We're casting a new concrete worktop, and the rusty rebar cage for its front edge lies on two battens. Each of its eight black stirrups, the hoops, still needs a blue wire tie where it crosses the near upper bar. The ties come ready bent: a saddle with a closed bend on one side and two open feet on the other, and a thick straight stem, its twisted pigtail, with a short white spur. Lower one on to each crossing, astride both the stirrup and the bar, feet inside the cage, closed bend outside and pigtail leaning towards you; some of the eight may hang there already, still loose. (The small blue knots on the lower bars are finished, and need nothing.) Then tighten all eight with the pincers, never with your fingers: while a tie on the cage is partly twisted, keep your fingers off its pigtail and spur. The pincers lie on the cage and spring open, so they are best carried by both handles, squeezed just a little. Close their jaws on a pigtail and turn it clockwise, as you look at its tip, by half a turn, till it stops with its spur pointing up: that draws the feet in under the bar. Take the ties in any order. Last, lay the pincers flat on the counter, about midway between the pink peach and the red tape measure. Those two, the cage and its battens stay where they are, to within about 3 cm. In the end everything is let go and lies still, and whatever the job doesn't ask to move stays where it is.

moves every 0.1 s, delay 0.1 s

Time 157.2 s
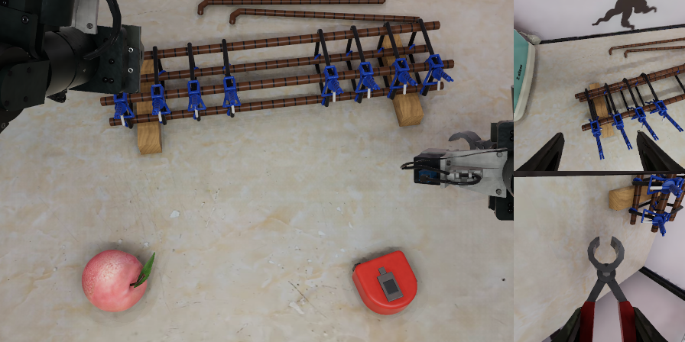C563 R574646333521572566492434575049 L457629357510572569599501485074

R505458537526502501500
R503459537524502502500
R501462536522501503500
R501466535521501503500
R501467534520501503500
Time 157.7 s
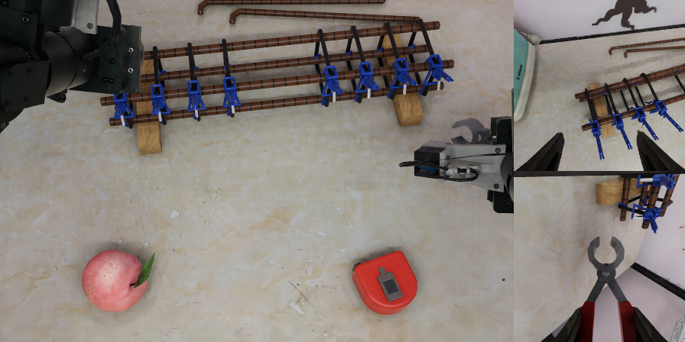C563 R575646337522567571491429570049 L457629357510572569599501485074

R501467534520501503500
R500464532519501503500
R500462530519501503500
R501461528519501503500
R501460528519501503500
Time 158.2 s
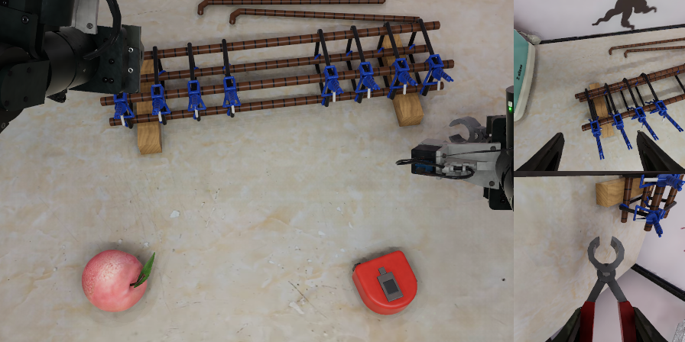C563 R575648338523567571491429570049 L457629357510572569599501485074

R501461527519501503500
R501461527519502503500
R500462526518501503500
R498465523516501503500
R497470520514500503500
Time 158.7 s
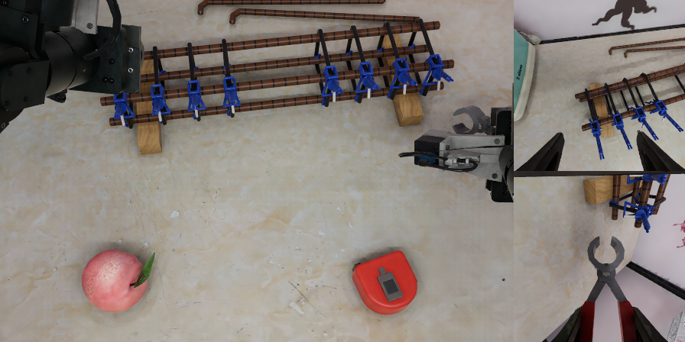C563 R576644341523562575492424565049 L457629357510572569599501485074

R497477515511500502500
R498486510508500502500
R499491506505500501500
R499494504503500501500
R499497502
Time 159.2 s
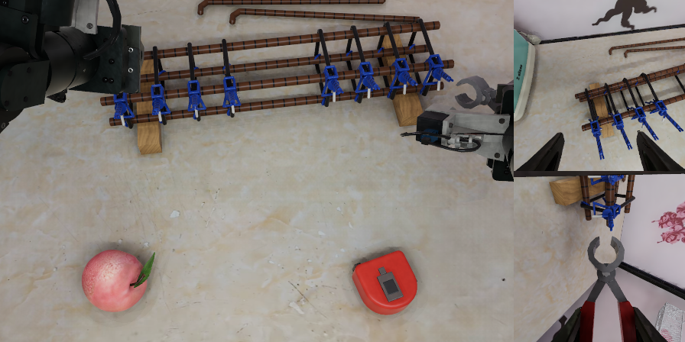C563 R575638345522555580494419558049 L457629357510572569599501485074

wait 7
R500502499
R500502499
hold
R500502499
R493484502499504507500
R486467504498509514500
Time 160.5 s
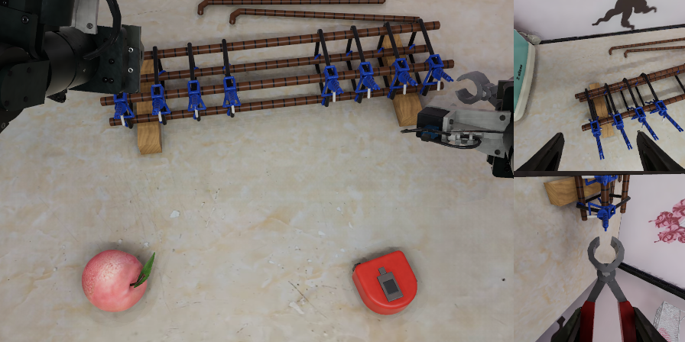C563 R575637345522555580495418558049 L457629357510572569599501485074

R478456508498512519500
R472459506497514522500
R468483503492515522500
R467502501489515521500
R475513498489513515500
